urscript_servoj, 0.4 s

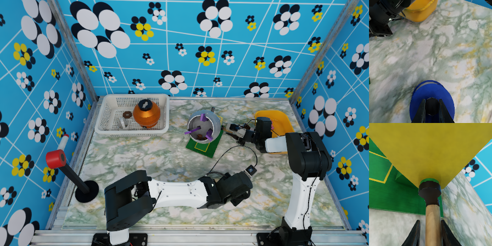R joints 4 122 62 27 -42 -56, 491 -160 42, 57 71 -41, 80 -37 48, 28. L joints -74 102 67 -9 -17 -12, 183 -142 111, 47 -57 -67, -80 -60 -5, 19. Camera -126 86 876, 62 -2 -78, -1 -100 2
servoj([0.0681, 2.1343, 1.0781, 0.4679, -0.7281, -0.9787]) # right
rq_move(178) # right
servoj([-1.2858, 1.7871, 1.1758, -0.1563, -0.2991, -0.2037]) # left
rq_move(203) # left

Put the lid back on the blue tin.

rq_move(179) # right
servoj([-1.2750, 1.8313, 1.2266, -0.1835, -0.2884, -0.2023]) # left
rq_move(255) # left
